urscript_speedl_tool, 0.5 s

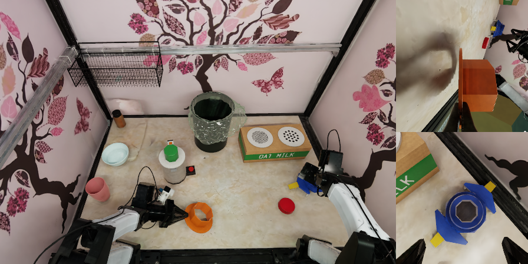R 479 776 408, 36 80 47, 80 -1 -60, 91. L -60 840 286, 90 43 6, 42 -89 19, 4. Camera 905, -1 76 65, 100 1 0

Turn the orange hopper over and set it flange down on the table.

speedl(in_tool([0.000, 0.000, 0.000, 0.00, 0.00, 0.00]), a=5) # right
rq_move(1) # right
speedl(in_tool([-0.002, -0.044, -0.019, -0.03, -0.05, 0.02]), a=5) # left
rq_move(255) # left
